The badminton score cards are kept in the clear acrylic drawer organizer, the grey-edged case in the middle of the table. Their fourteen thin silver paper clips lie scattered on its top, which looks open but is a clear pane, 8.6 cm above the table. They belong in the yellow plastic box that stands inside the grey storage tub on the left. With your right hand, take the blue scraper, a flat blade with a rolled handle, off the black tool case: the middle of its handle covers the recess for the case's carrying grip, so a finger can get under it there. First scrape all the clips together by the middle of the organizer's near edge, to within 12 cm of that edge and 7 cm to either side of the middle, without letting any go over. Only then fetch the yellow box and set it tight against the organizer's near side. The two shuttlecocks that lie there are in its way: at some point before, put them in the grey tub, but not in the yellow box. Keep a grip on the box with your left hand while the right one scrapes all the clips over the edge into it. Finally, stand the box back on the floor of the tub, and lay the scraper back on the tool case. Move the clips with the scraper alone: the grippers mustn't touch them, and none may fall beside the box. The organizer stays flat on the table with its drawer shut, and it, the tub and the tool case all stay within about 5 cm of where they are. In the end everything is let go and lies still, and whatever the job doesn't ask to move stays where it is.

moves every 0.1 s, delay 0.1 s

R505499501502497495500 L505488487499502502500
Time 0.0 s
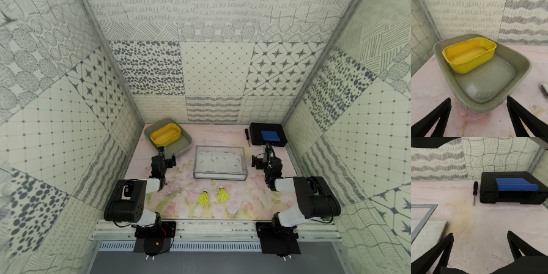C551 R587698374496540591600503503092 L436697374494539592600500507092

R510498503504495489500 L510476475498504503500
R518496506507490479492 L521470459495512511492
R521493508511485472492 L528475451491520518492
R522489509514481467490 L530499448483525525489
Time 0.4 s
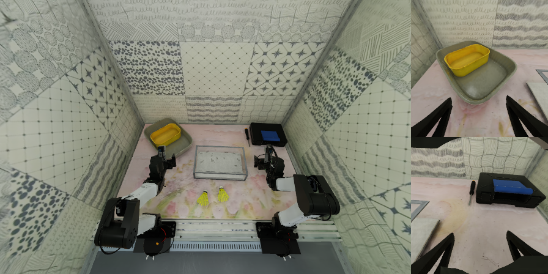C551 R592699375497539592599492506087 L440686368499535594600503500087

R521485510515478464494 L529520448477527529493
R518482512517476462492 L529527451475529531489
R517480513518475461494 L530519454478531531493
R518479516519475460491 L530510457482532530491
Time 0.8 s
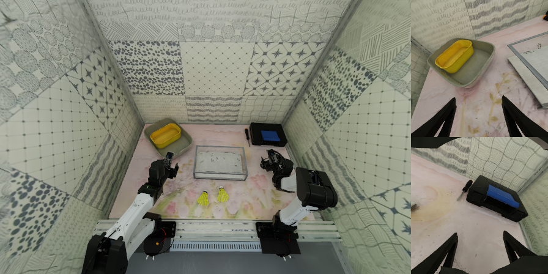C551 R602700376494533594590461520076 L450686353511550586593526473074

R519478516519475460494 L531506459484533530494
R520481515519475460491 L531506462485534529492
R520484514518475460493 L530506465487533529495
R520489513517475460490 L529506470489533528495
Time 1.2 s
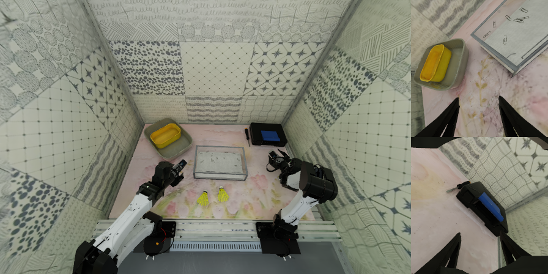C551 R612697381486523596565429527065 L462687342524566572568541439064

R521492512516475460493 L530505473490533528500
R520495513515475460490 L530503478492533527500
R519500515514476461493 L532500481493534525500
R505506525510480470494 L533500485494534524500
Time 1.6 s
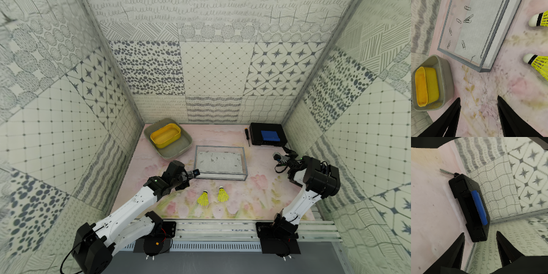C551 R623695385474516595527407523052 L474689334528579554530546417060

R493511533506484479500 L534500487495535523500
R483513536502490488500 L535500489495536522500
R477513537500493494500 L536499489495537522500
R483510524499496498500 L536499489495537521500
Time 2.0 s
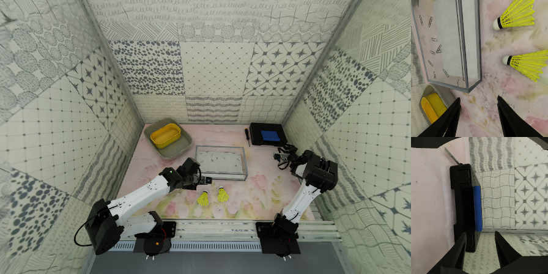C551 R623696395465515592502402517049 L487689331527588539489543411060

R494508513 L537499488494538521500
R501506505 L535501487494538522500
R502504504 L535501486493538522500
R501504504 L533502484492539522500
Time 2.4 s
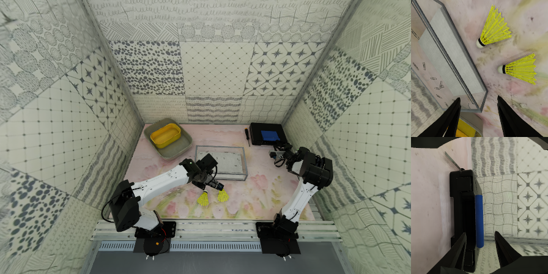C551 R619697399462516591501402517049 L504689329520595525445533423060

R501504503 L531502484491539523500
R501504502 L529503483491539524500
R501503501 L528505482490539524500
L517517482491533522500
